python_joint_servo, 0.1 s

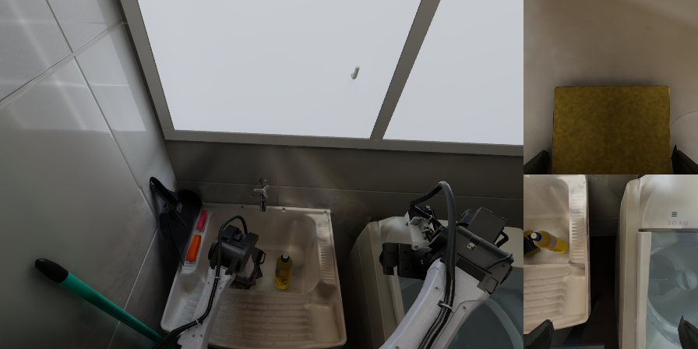R joints -43 75 93 -86 -17 -37, 221 -319 558, 48 -3 -88, -5 -100 1, 92. L joints -19 159 69 21 -18 -37, 410 95 22, 44 18 -88, 37 -93 0, 91. Camera -75 -8 1119, 70 4 -71, 6 -100 1
right.servo_j([-0.750, 1.315, 1.629, -1.494, -0.296, -0.641])
right.gripper.move(0.092)
left.servo_j([-0.330, 2.769, 1.204, 0.367, -0.307, -0.652])
left.gripper.move(0.091)

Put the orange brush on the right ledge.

left.servo_j([-0.330, 2.770, 1.204, 0.368, -0.307, -0.651])
left.gripper.move(0.089)
